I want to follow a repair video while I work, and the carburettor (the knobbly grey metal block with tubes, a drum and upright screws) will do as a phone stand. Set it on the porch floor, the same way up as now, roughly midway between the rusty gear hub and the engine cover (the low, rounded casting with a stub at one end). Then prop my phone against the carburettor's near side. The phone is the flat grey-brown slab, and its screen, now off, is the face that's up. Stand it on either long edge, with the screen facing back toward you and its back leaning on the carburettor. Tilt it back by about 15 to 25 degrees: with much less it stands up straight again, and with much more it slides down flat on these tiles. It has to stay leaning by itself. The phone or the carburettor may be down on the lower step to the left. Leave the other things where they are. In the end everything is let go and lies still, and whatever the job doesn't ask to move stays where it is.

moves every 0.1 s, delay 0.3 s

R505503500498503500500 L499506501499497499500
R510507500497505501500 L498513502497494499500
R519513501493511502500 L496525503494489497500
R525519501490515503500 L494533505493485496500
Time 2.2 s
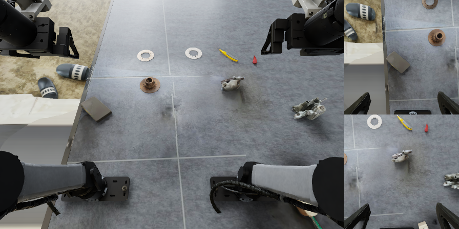C560 R566566327501588547600500496093 L427568329499591542600501499094

R529524501488518503500 L493541507491481495500
R532524499487520503500 L492544509491479495500
R522516497490515502500 L494531508494483497500
R523516496490515502500 L494530508494482497500
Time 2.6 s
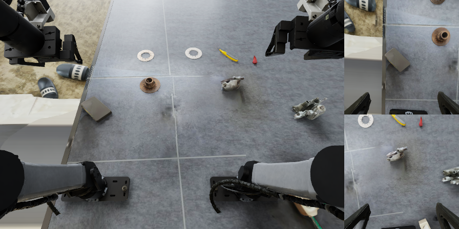C560 R573571329504592540599502484093 L425578329498594535599498511094

R526516496490517502500 L493532508494481497500
R521511496492514502500 L495528505494485497500
R526515497492517502500 L494534505492483497500
R528517497492518502500 L493535506492481497500
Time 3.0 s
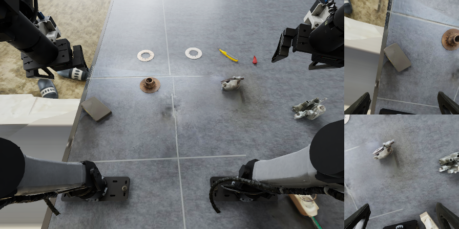C560 R581577329507595529595502469093 L423588331496596527596496528094

R522512497494515502500 L495529503494485498500
R527516498494517501500 L494533503492483497500
R530517500495519501500 L493535503492482497500
R525513500496516501500 L494529503493484497500
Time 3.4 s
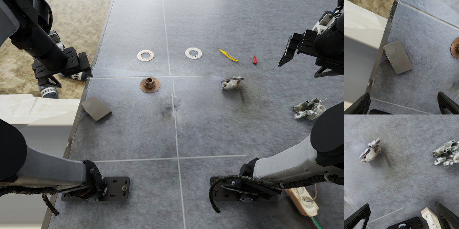C560 R589583328509598520588501453093 L422599333496598518590496543094

R530517501497518500500 L494535501491483497500
R531517502498519500500 L493535501491481497500
R526513502499516499500 L493529500492484497500
R530519501499518500500 L494530499492485497500
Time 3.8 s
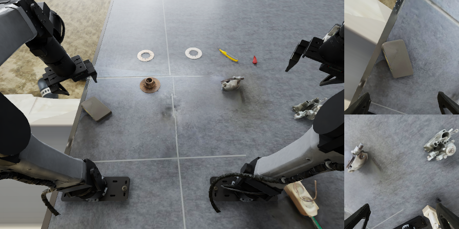C560 R597589328510599514580501440093 L421608335497599511583496555094

R532521502499520500500 L494528498492485497500
R526519501498517500500 L496523497493488498500
R529523500497519501500 L497520496493490498500
R531524500498520501500 L499516495494491498500
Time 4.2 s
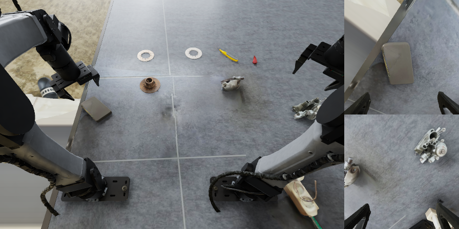C560 R604592328512599512570501429093 L419616337498600505576498565094

R527519500499517500500 L499511494495493498500
R531519500499519499500 L499509493496495498500
R533520501499520499500 L500506492496497499500
R527516501499517499500 L501505492496498499500
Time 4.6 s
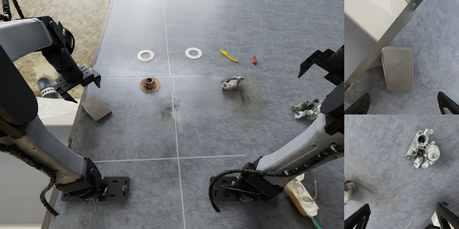C560 R614601329512599508554500416093 L418621338499600502569499572094

R529517501499518499500 L501505492496498499500
R528515501499517499500 L501505492496498498500
R528514502499517498500 L501505491496498498500
R521511500499513499500 L501505491495499498500
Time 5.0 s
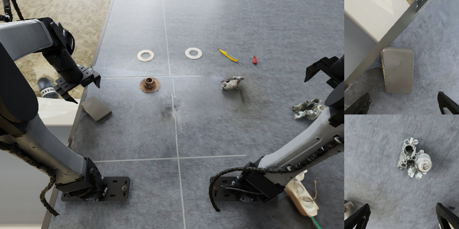C560 R622607329513599505539500408093 L418622338499600502568499573094

R517510499499511499500 L502505491495499499500
R515507499499510499500 L502505491495499499500
R516507499499510499500 L502505491495499499500
R515508498498509499500 L502505491495499499500
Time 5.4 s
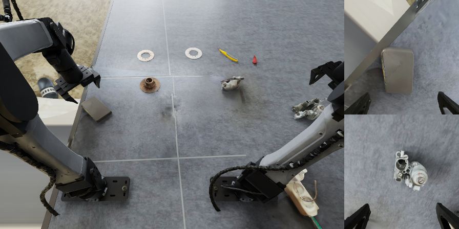C560 R628611329514599504527500404093 L418622338499600502568499574094

R512508498498508500500 L502505491495499499500
R510506498498506499500 L502504491496499499500
R509505498498506499500 L501503492496499499500
R510505498498506499500 L501502493497499499500
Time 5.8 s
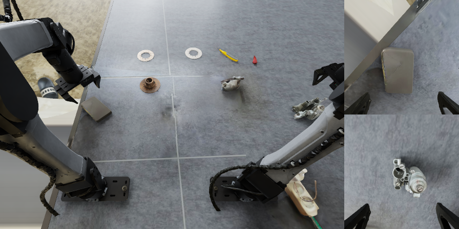C560 R632613330515599503519500402093 L418622338499600502567499574094

R511506498498506500500 L501500496
R509506497497505500500 L500500496
R506505496497504500500 L500500496
R503503496497502500500 L500500497
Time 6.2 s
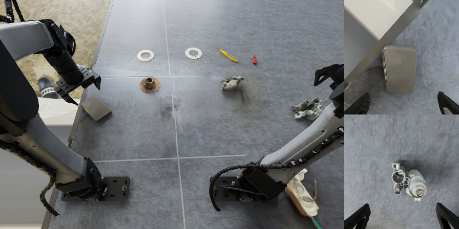C560 R634614330515599503516501401093 L418623337500600500567500574094

R503502496497502500500 L500500497
R503502497 L500500497
R503502496 L500500497
R502502496497501500500 L500500497
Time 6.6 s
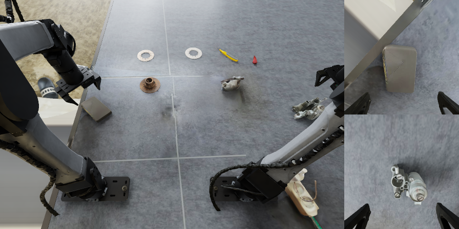C560 R635615330515599503513501401093 L418623337500600500567500574094

R501503496497501500500 L500500497
R501503496497501500500
R502503495497501500500
R501503495497501500500
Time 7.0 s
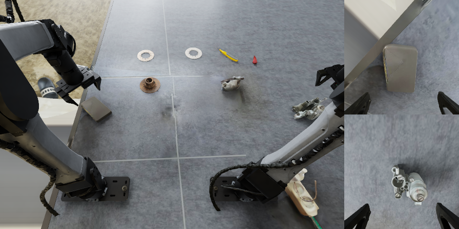C560 R635614330515599503513501401093 L418623336500600499567501574094

R501503496497501500500
R501503495497501500500
R501503495497501500500
R501503495497501500500
R501503495497501500500
R501503495497501500500
R501503496497501501500
R500503496
R500503497
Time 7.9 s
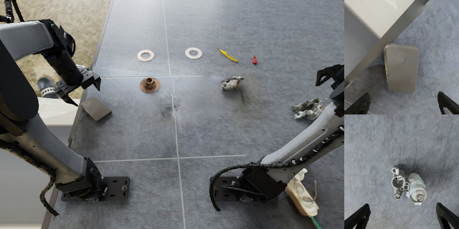C560 R636614330516599502513500401093 L418623336500600498566501575094

R500501498
hold
hold
R498507495500499500500 L500506500
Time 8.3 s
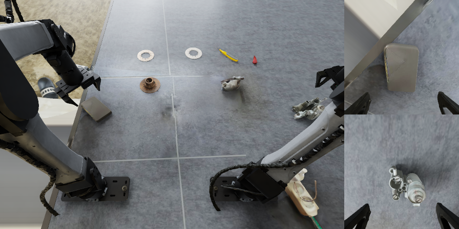C560 R636615330516599501513499401093 L418623336500600498566501575094

R497514491500497500500 L499513500
R496524490500496500500 L499521500
R498523494501496499500 L498527503
R502518501504496496500 L498528506
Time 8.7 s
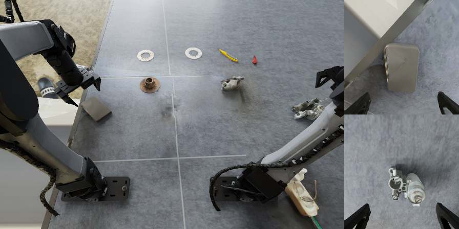C560 R635618328514599499512497401093 L418624335501600497566502575094

R504514505505497495500 L498525508504501501500
R504510506505497496500 L497519510504501501500
R505506506505498496500 L497515510505501501500
R504506505504498497500 L497512510504501501500
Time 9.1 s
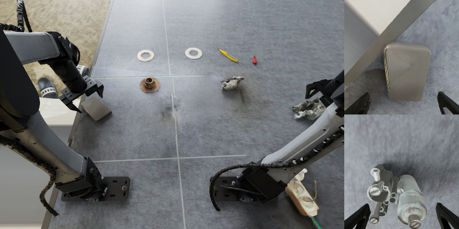C560 R633629325512599497514495401093 L419633333501600494566503575094

R501508503503498498500 L498511508503501501500
R500508502502498499500 L499509507503501501500
R499506502 L499507506
R499507502 L499507505
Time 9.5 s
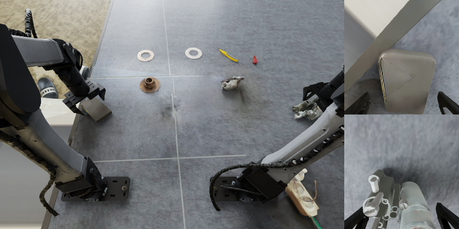C560 R635632326514599499514497401093 L418637334501600496566502575094

R498509501 L499508506
R498512500 L499510505
R497511500 L499509505
R497509500 L499505505
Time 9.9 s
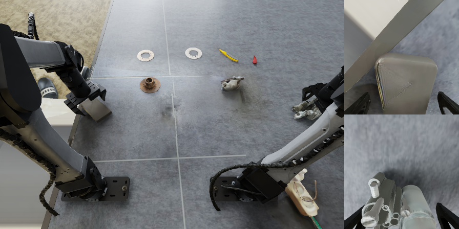C560 R635633327516599500514498401093 L418638334501600497566502575094

R497507500 L499503506
R497506500 L499502505
R497506499 L499502504
R497506499 L499502504
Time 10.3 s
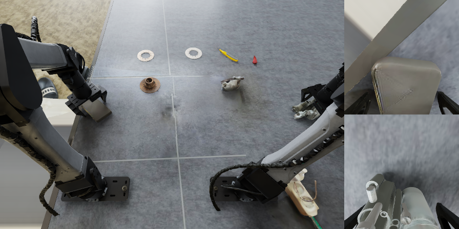C560 R635635327516599501514499401093 L418640334501600497566502575094

R497506499 L500502504
R496506499 L500502504
R496506499 L500502504
R496506499 L500502504
R496506499 L500502504
R496506499 L500502503
R497505499 L500501502
R498503500
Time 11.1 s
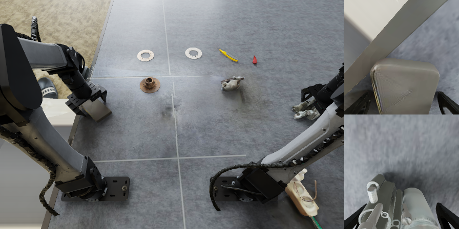C560 R635635327516599501514499401093 L418640335501600498566501575094

R499502501
hold
hold
hold
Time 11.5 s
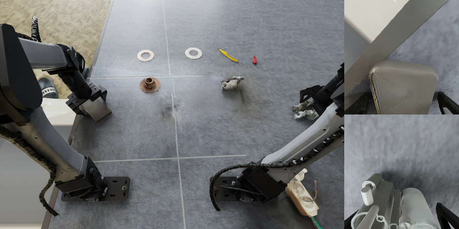C560 R635636326516599500515498401093 L418640335500600499566501575094

hold
hold
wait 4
R500500500500500500460 L500500500500500500460
R500500500500500500460 L500500500500500500460
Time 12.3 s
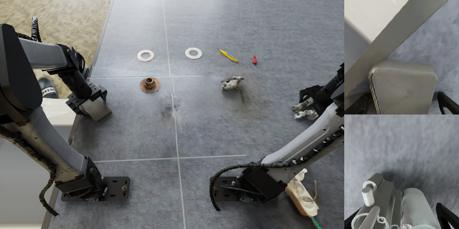C560 R634636326515599501516499401093 L418640335500600499566501575094

R500500500500500500460 L500500499500500500460
R500500499499500499460 L499500499499500500460
R500500499499500499460 L499500499499500500460
R500500499499500499460 L500500499499500500460
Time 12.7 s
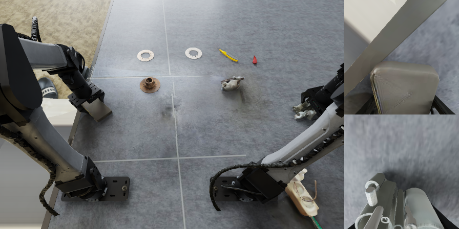C560 R634636327515599502516499401069 L418640336501600499566500575069

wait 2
R501492498 L500493499
R501485498 L499486499
R501478498499498499490 L499479499499497500490
R502471499500496499490 L499472501500495500490
R502463500500490499490 L499465504502490501490
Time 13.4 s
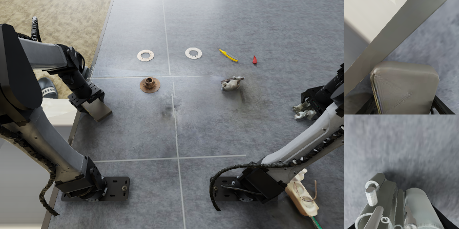C560 R634636327515599502516499401069 L418640335501600499566501575069

R504456503502486497490 L499460503502484501490
R508447507504481496490 L499454502503479501490
R509441508506478495490 L499449502503475502490
R508438509507478495490 L500451501503476502490
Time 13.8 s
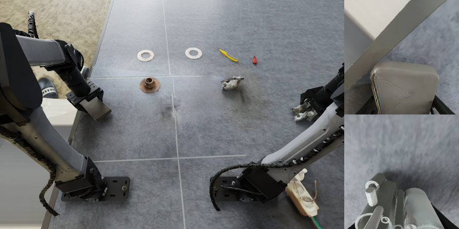C560 R632634324510599497523495403069 L418636335502600495562503578069

R506439508507479495490 L500454499502477501490
R503443507508483495490 L500463497502481501490
R503447507508486495490 L500468496502484501490
R503453507508491495490 L500474497502489501490
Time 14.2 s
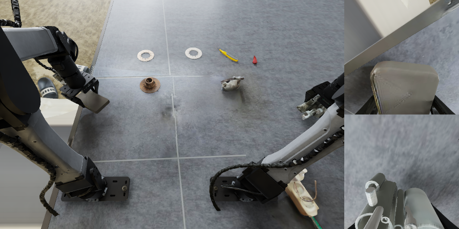C560 R634628325509600499542495409069 L418626336501600497545502589069

R504457508508495494490 L500477499503493501490
R505460508509497494490 L499479501504495501490
R505461508509499494490 L499480501504497502490
R505461508509499494490 L499480502504497502490
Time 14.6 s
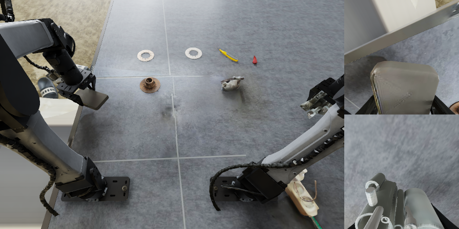C560 R633624325508600499551496414069 L418623335502600495536504593069

R506461509509500493490 L499480502505497502490
R506461509509500493490 L498480502505497502490
R506461509509500493490 L498481503505498502490
R506461509509500493490 L499481503505498502490
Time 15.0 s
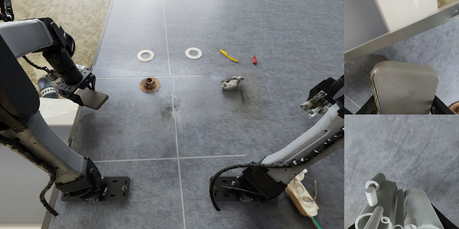C560 R633624324507600499552496415069 L418623335502600494535505594069

R506461509509500493490 L499481503505498502490
R506461509509500493490 L499481503505498502490
R506461509509500493490 L498481502505498502490
R506464509509500493490 L498481502505498502490
R504472506507500495490 L498483502504498501490
R502485503504500497490 L499486502503498501490
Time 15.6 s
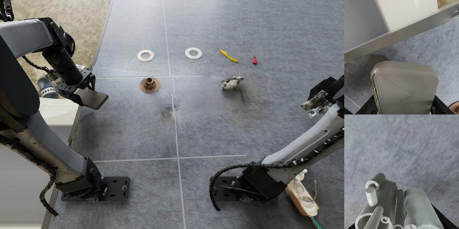C560 R634621325508600501552496415069 L418623335502600495534504594069

R501498501 L499488502502498501490
R500502501 L499489502
R501502501 L499489502
R501502501 L499490502
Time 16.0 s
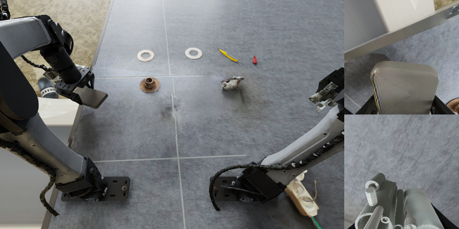C560 R635614326514599506552498414069 L418621335502600496534503594069

R501502501 L499490501
R501502501 L499490501
R501502501 L499490501
R501502501 L499490502
R501502501 L499490502
R501502501 L499491502
R501502501 L499492501
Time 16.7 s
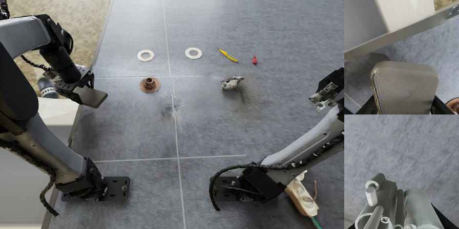C560 R635614326513599506552498414069 L418620335502600496533503594069

R501502501 L499492501
R501502501 L499493501
R501502500 L499494501
L499496500
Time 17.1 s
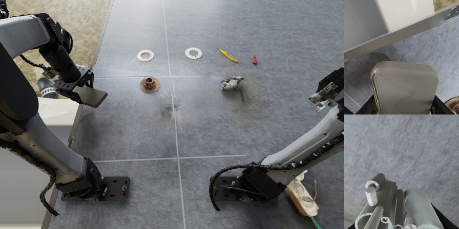C560 R635614326513599507552499414069 L418620335501600497533503594069

R500502500 L499497500
R499502499 L499497500
R499502499 L499497501
R492502501499496501490 L508493503504501500490
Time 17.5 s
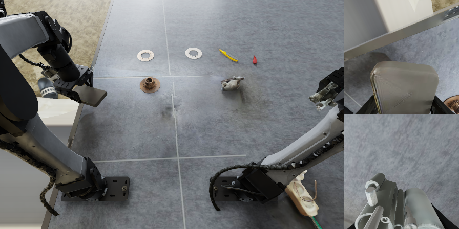C560 R635614327514599507552499415069 L418619335501600497532502595069

R485501504499493501490 L516488506507501499490
R475500506499488501490 L528482510512501497490
R468497509500484500490 L537481513515502495490
R468493511501483499490 L537486513514501494490
R466491514502481499490 L538489515515501492490
R465492514502480499490 L540492518517500491490
R468495511501482499490 L536494517516500492490
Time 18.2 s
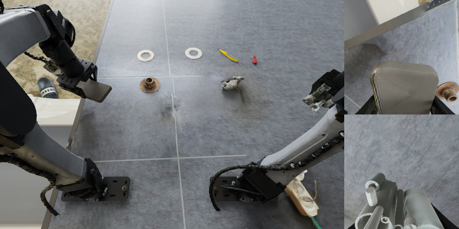C560 R628615328511599507562498421069 L427611338503599510535490593069

R463497512501480500490 L539492520519501491490
R460497513501478500490 L540491524522501490490
R467497511501481500490 L534493521520500491490
R464496512501480500490 L533492523520500491490
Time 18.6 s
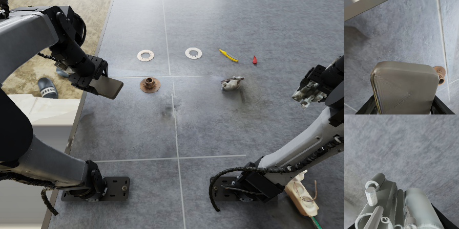C560 R618614331510599510575499434069 L438609339509597522536477590069

R462496512501479500490 L531490525520500492490
R468497509500482500490 L526492523517500493490
R463497510500480501490 L521492521515500494490
R461498510500479501490 L516492520514500494490
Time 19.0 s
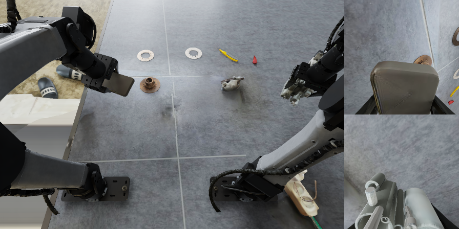C560 R608613335509599512586499450069 L448608342515592536534461586069

R467499507499483501490 L513493517512500495490
R462499508500481501490 L510494514510501496490
R460499509500479501490 L508494513508501497490
R466499506500482501490 L506495512507501497490
